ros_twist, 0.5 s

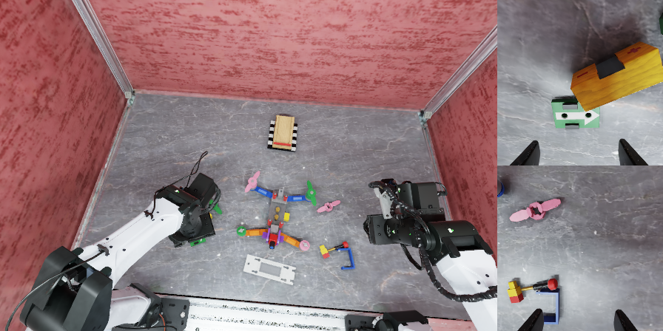R 244 -268 135, 34 5 -94, 16 -99 0, 54. L 200 212 48, -3 1 -100, 40 -92 -2, 62. Camera 25 54 827, 47 3 -88, 8 -100 1

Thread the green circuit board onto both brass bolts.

right_twist: {linear: {x: 0.000, y: 0.000, z: 0.000}, angular: {x: 0.00, y: 0.00, z: 0.00}}
right_gripper: {position: 0.055}
left_twist: {linear: {x: 0.004, y: -0.001, z: 0.001}, angular: {x: -0.01, y: 0.00, z: 0.00}}
left_gripper: {position: 0.063}
